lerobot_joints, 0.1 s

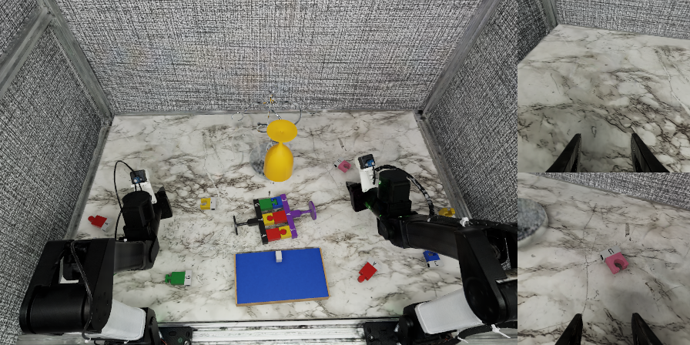R joints 8 88 29 27 -3 -7, 389 -241 79, 83 17 -53, 25 -96 9, 43. L joints 2 87 19 43 -7 -6, 372 334 77, 89 14 -43, 18 -98 5, 44. Camera -92 49 844, 57 -1 -82, -2 -100 0
{"right_j1.pos": 8.2, "right_j2.pos": 87.6, "right_j3.pos": 29.3, "right_j4.pos": 26.6, "right_j5.pos": -3.4, "right_j6.pos": -7.3, "right_grip.pos": 46, "left_j1.pos": 1.9, "left_j2.pos": 86.9, "left_j3.pos": 18.9, "left_j4.pos": 43.4, "left_j5.pos": -6.6, "left_j6.pos": -6.2, "left_grip.pos": 46}

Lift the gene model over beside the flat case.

{"right_j1.pos": 19.4, "right_j2.pos": 82.4, "right_j3.pos": 43.1, "right_j4.pos": -4.5, "right_j5.pos": 0.1, "right_j6.pos": -21.6, "right_grip.pos": 45, "left_j1.pos": -1.2, "left_j2.pos": 86.2, "left_j3.pos": 19.6, "left_j4.pos": 47.1, "left_j5.pos": 6.6, "left_j6.pos": -19.5, "left_grip.pos": 45}
